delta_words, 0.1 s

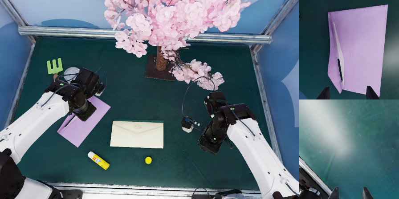R 217 732 153, -6 99 -12, 55 13 82, 31. L -250 738 291, -20 95 22, 74 30 -60, 45. Camera 843, 2 91 41, 100 -2 0

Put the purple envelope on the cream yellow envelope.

R right 0 tipaway 0 close 1 L left 19 down 8 away 1 ccw 4 tipleft 4 open 1
